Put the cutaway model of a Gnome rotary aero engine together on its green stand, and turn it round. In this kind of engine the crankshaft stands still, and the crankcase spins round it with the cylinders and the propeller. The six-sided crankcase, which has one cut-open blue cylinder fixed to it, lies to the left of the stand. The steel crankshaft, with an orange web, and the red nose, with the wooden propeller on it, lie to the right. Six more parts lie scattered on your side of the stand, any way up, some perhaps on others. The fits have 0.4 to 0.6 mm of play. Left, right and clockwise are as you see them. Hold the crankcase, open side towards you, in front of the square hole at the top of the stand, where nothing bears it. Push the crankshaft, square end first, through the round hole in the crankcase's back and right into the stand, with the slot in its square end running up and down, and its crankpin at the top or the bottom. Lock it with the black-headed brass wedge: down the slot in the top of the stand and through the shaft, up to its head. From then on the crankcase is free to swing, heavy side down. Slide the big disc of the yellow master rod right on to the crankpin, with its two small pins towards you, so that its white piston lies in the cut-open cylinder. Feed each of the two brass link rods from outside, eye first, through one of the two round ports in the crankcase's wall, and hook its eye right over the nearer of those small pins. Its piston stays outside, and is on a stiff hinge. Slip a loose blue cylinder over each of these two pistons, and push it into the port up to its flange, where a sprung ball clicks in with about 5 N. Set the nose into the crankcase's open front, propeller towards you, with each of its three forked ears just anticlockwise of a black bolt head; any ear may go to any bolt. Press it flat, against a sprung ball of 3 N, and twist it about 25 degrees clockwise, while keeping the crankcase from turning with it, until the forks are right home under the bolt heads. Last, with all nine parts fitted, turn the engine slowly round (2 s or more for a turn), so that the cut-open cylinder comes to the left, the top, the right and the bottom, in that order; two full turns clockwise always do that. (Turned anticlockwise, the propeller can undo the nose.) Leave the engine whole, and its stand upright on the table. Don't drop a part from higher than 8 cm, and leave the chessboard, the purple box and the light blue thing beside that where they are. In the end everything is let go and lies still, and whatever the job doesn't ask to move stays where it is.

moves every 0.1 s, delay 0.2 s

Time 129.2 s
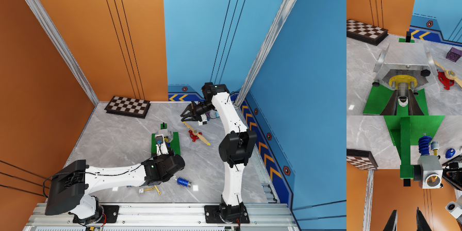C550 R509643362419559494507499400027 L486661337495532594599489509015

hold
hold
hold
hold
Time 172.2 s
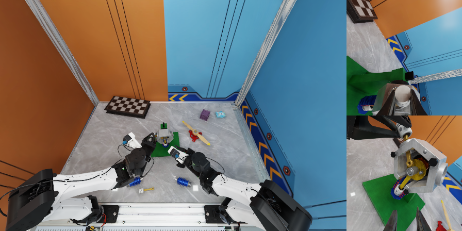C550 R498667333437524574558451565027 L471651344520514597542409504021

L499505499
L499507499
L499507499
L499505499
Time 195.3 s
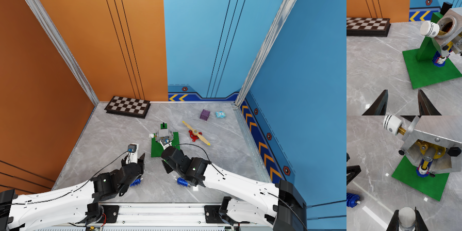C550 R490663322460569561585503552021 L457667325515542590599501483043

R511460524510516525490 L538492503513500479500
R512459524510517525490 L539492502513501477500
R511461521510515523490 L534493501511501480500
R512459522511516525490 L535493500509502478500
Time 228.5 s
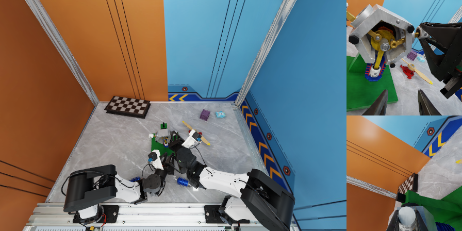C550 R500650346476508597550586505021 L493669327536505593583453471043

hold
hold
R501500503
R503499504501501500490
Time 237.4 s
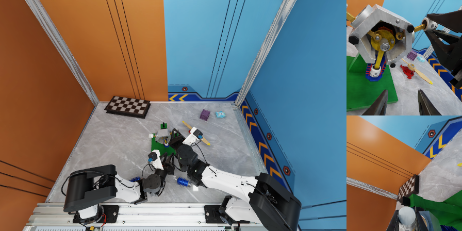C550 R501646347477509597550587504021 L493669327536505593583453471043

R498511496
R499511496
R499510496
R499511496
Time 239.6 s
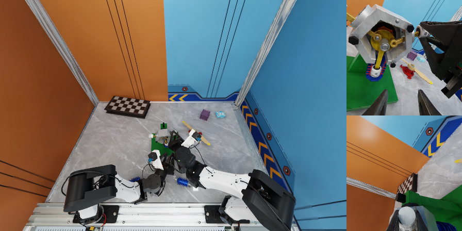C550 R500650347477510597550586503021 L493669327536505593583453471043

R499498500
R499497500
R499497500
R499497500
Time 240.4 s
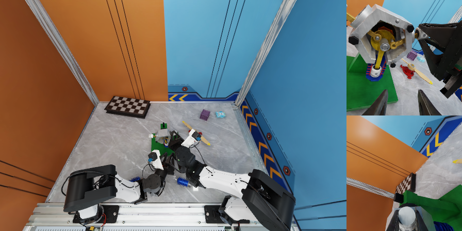C550 R500650347477511597552586502021 L493669327536505593583453471043

R500498500
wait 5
R498498499
R497498498
R497498499
R498499499
R498499499
R498500499
R498500499
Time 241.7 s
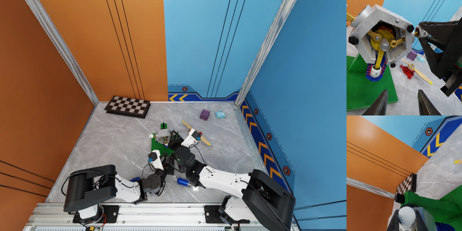C550 R500650347477511597552586502021 L493669327536505593583453471043

R498500499
hold
hold
hold
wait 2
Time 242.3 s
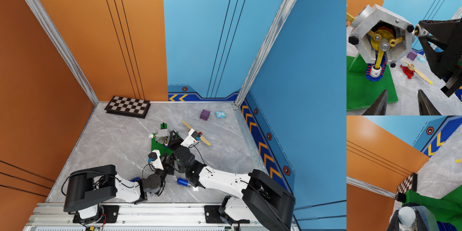C550 R499649347477511597551586503021 L493669327536505593583453471043

R502501502
R503500503
R503500503
R502500504
R501500503500501500490
R501501504
R502501503
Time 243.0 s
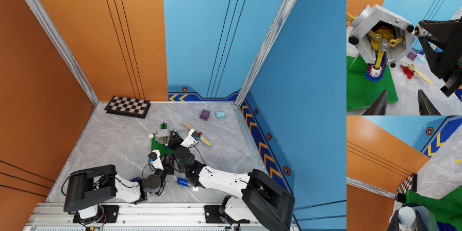C550 R499649347477510597551586503021 L493669327536505593583453471043

R502501503
R502501503
R502501503
R502501503
R502501502
R502501502
R502501502
R502501502
R501501501
R501502499499500500490
R502502500
R503502501
R504502501
R504502502
R504502502
R503502502
R503502502
R503502502
R503502502
R503502502
R503502502
R504502502
R503502502
R503502502
R503502502
R503502502
R503502501
R502501499
R502501499
R502501499
R502501499
R502501499
R502501499
R502501499
R502501499
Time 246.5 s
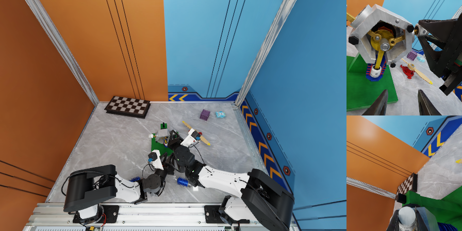C550 R499649347477510597551586503021 L493669327536505593583453471043

hold
hold
R500498499
hold
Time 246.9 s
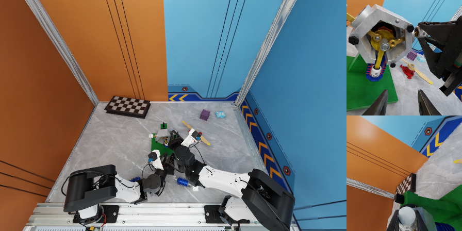C550 R500650347478512597552586502021 L493669327536505593583453471043

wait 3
R500501500
R500502501
hold
R500501501
R500502502
R500502502
R499502502
R500502502
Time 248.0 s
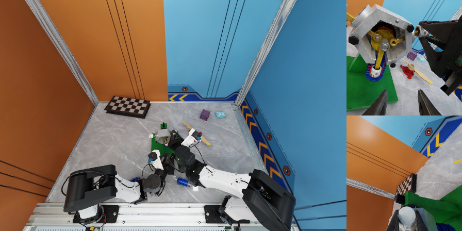C550 R500650347478511597551586502021 L493669327536505593583453471043

R500502502
R500502502
R500502502
R500502501
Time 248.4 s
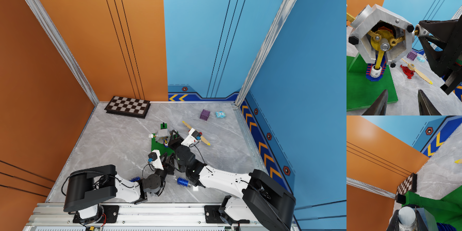C550 R500649347477511597551586502021 L493669327536505593583453471043

hold
hold
hold
R500501501500501499490
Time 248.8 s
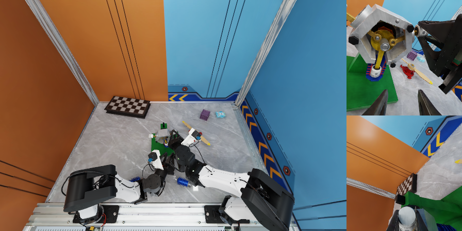C550 R500650348477511597551586502021 L493669327536505593583453471043

R500501503
R500500504
R499499505
R498499503500501498490
R498498502
R496497501500500496490
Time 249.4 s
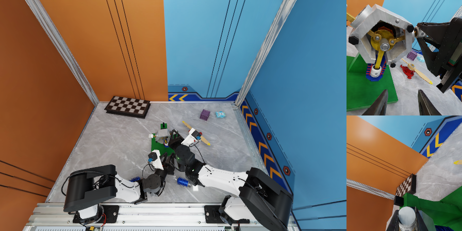C550 R500650349478511597551586502021 L493669327536505593583453471043

R495497500500499493490
R495497500500499491490
R496498500500499490490
R497498500500499490490
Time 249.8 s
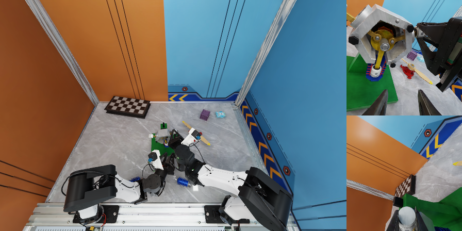C550 R500650349479511597553585502021 L493669327536505593583453471043

R497498500500500489490
R497499500500500489490
R498499500500500488490
R498500500499500488490
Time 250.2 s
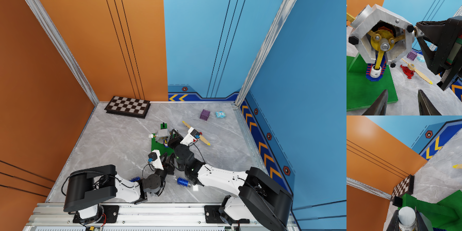C550 R500650349479511597558582503021 L493669327536505593583453471043

R498500500499500488490
R499500500499500488490
R499500500499500487490
R499501499499500487490
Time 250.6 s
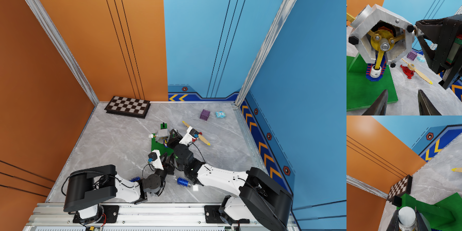C550 R499650349480512597564577504021 L493669327536505593583453471043

R499500499499500487490
R499500500499500488490
R499499500499500489490
R499500500499500492490
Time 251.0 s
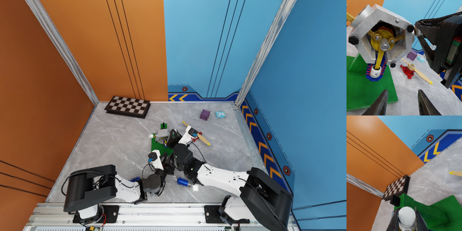C550 R499650349481513597570572504021 L493669327536505593583453471043

R499500499499500494490
R499500499499500495490
R499499499499500495490
R499499500499500496490
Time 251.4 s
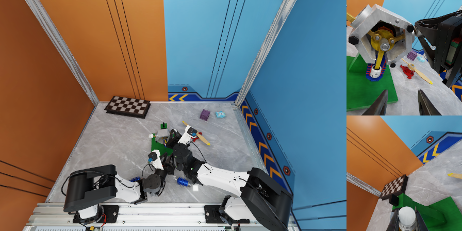C550 R499650349481514597573568504021 L493669327536505593583453471043

hold
hold
hold
hold
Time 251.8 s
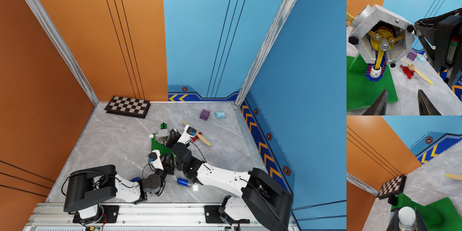C550 R499649349482515597576565504021 L493669327536505593583453471043

R499499499500500501524 L494504500500500507500
R499498499501500502524 L488507501500501514500
R500499500501500502520 L477508500500501521500
R502499501 L471505498499503525500
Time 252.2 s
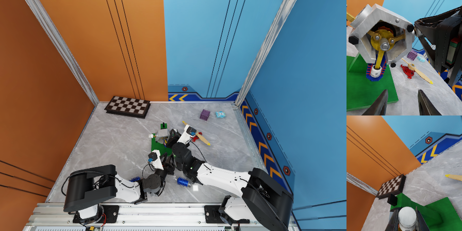C550 R499650349482516597576565503033 L493670326536506593584455471043

R502499501501501502500 L465500499499503525500
R503500501 L463500499498503525500
R502500498 L462506498496504527500
R502500495 L461511497494505529500
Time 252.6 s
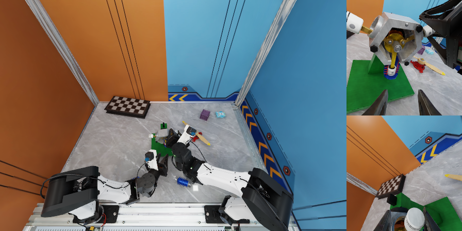C550 R499650349482516597576564503044 L484670326536513592591472469043

R505502491500502500500 L458513496492506529500
R507503488499502499500 L456514495491507529500
R504504478498498497500 L453514494489507527500
R501505471498495495500 L452516494488508526500
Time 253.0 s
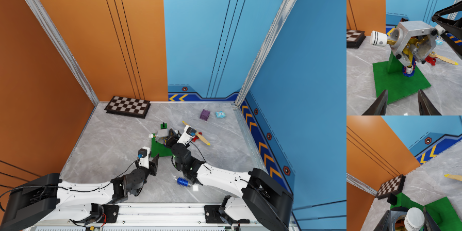C550 R499650349483516597577564503044 L474667325535522591594488467043

R500506475498495495500 L463519493489507522500
R497509478498492491500 L464523490487511521500
R494513481497489488500 L463526486484514520500
R492515481497488487500 L463521487485513517500
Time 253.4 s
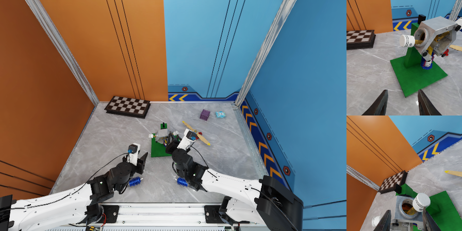C550 R499648341479516596578562506044 L458665326534536587593502463043

R488516482497485486500 L464516484486517512500
R486519483497483484500 L467516481486521510500
R488519485497485486500 L474511482488520507500
R488518486497485487500 L478504484492518502500
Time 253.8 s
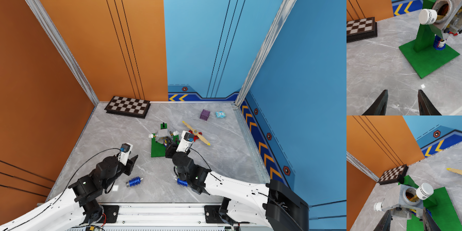C550 R496649337471520594583554514044 L444669324534550579589509456043

R488517486498485488500 L480498487496515498500
R487516486498484487500 L472495492498512496500
R490514488498487490500 L483491493500511496500
R490514488498487490500 L486490492503512494500
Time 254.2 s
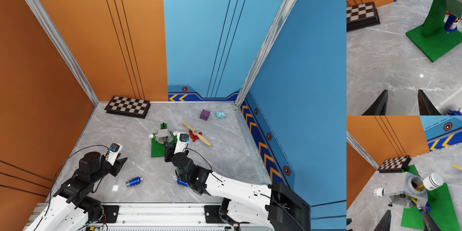C550 R493652334463526589587543524044 L430672323536558573587507451043

R489512488499486491500 L485489492505513492500
R488512488499484490500 L473489494506510490500
R491509490499488493500 L486489495506511492500
R489509489499485492500 L506486495507514495500
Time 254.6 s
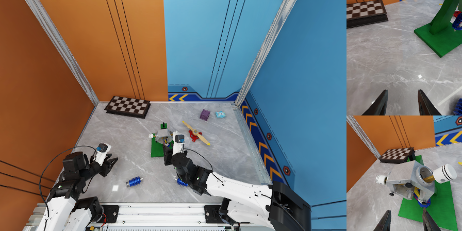C550 R490655331456532584588534533044 L418672322538556573588502453043

R486510487499482490500 L518484496508514497500
R482511484500478488500 L514484497507509498500
R480510483500476488500 L509487499505506498500
R478509484501474488500 L507489499504505499500
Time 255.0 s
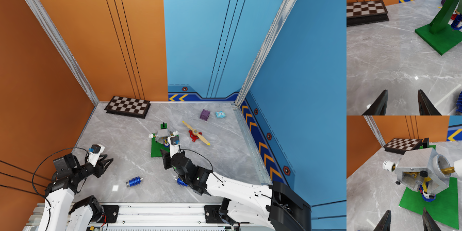C550 R487659328448538576585525545044 L415672321545553572586498448043

R478510484501474488500 L505492500502503499500
R477513483501473488500 L503495500
R477515481500472489500 L501498500
R477515481500472490500
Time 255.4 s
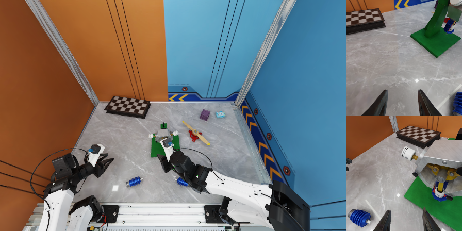C550 R481661324438545564576514564044 L416669321548550572583500444043

R478514481501471491500
R477513480501471492500
R478513480501471494500
R477512479501470495500
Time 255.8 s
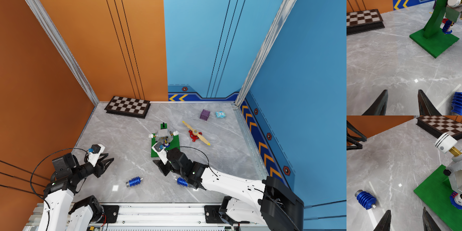C550 R475666319429553547559506581044 L417669321549550572583500444043

R478513480501470496500
R478512479501469497500
R478512478501469499500
R479512477501469500500
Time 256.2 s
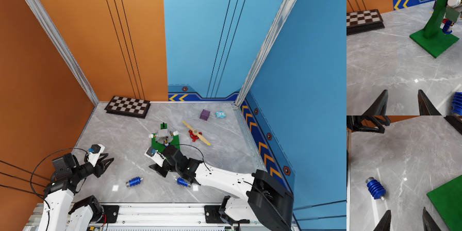C550 R469670314423558528535501594044 L417669321549550572583500444043

R479512477500469501500
R479511477500469503500
R479511477499469504500
R481511477499471505500
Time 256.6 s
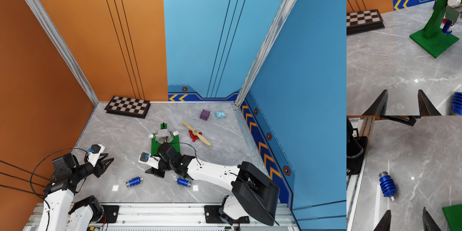C550 R462674309420559507508499600044 L417669321549550572583500444043

R484510479498473506500
R488508481498477506500
R490507484497482505500
R493506487497487504500
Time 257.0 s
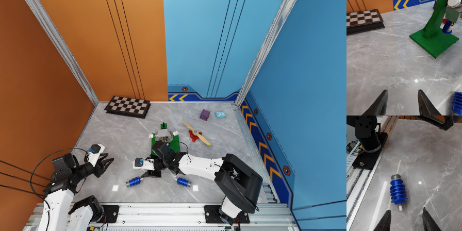C550 R456678304419557488483498599044 L417669321549550572583500444043

R494507490496490503500
R494507491496491502500
R494508492495492502500
R494508492495492502500
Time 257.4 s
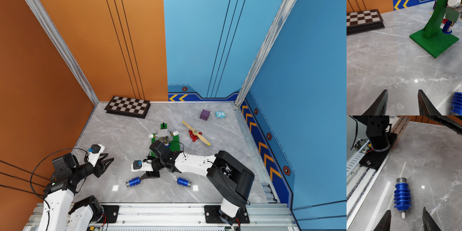C550 R453680302420555479473497596044 L417669321549550572583500444043

R497507491495493501500
R498505492496494501500
R500503492496496501500
R500503492496496501500
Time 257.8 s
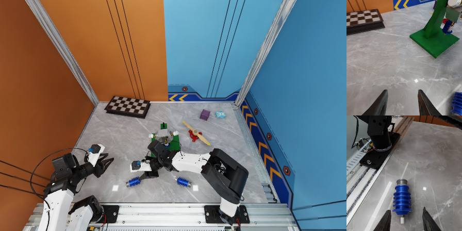C550 R452681302420555475469497595044 L417669321549550572583500444043

R501503492495496501500
R501503492495497501500
R501503494496497500500
R501503496497498500500
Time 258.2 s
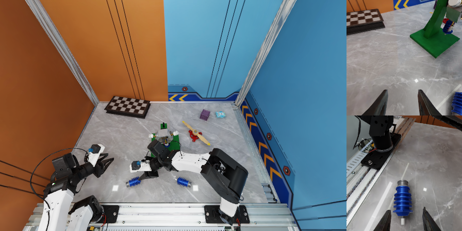C550 R451681301420554474467497594044 L417669321548550572583500444043

R501502498
hold
hold
hold
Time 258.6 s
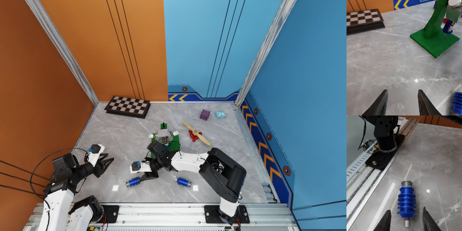C550 R451682300421553470465500594044 L417669321548550572583500444043

hold
R494503503502502502518
R488505505503503504518
R484514504503503504510
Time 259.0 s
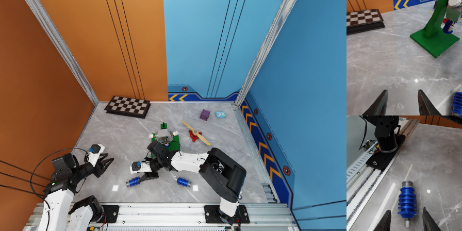C550 R451682300421553470464500593048 L417669321548550572583500444043

R483522501502503502500
R486522499
R491520498501502500500
R494516500
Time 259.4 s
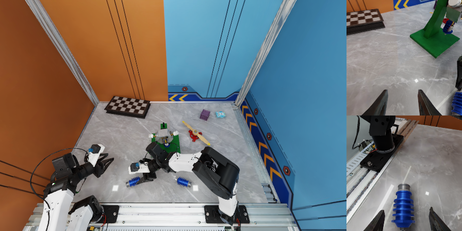C550 R448686300419551470464499593061 L417669321548550572583500444043

R496515499501502499500
R497515498500502498500
R498514497500502498500
R498513498500503498500
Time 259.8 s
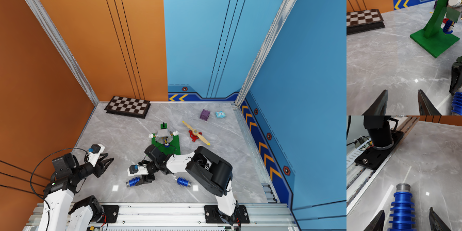C550 R446691299419551469464499593061 L417669321548550572583500444043

R499513498500503498500
R499514498500503498500
R500513498500502498500
R501510499501502498500
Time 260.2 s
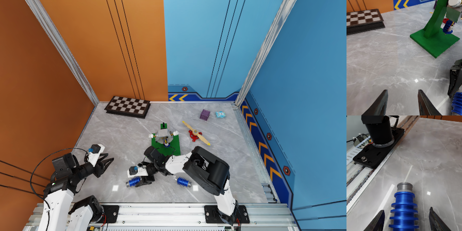C550 R445693299420551469464500593061 L417669321548550572583500444043

R501507500501502498500
R501505500501502498500
R501505500501502498500
R501505500501502498500
